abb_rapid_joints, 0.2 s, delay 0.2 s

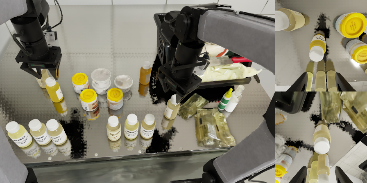R joints 15 87 71 -72 0 73, 252 -156 136, 1 1 -100, -84 -54 -2, 48. L joints -3 104 91 -75 0 4, 344 219 139, 2 1 -100, -11 -99 -1, 47. Camera -98 16 580, 63 -12 -77, -11 -99 6
T_ROB_R: MoveAbsJ [15.3,86.9,70.9,-72.5,0.2,72.8], vmax, fine, tool0;
T_ROB_R: g_MoveTo 48.1;
T_ROB_L: MoveAbsJ [-2.5,104.4,90.9,-74.8,0.3,4.1], vmax, fine, tool0;
T_ROB_L: g_MoveTo 47.4;

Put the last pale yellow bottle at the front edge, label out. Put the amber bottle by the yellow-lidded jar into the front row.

T_ROB_R: MoveAbsJ [11.7,90.0,72.8,-72.7,0.4,67.2], vmax, fine, tool0;
T_ROB_R: g_MoveTo 48.2;
T_ROB_L: MoveAbsJ [-1.0,110.0,95.6,-75.8,0.7,0.1], vmax, fine, tool0;
T_ROB_L: g_MoveTo 48.2;
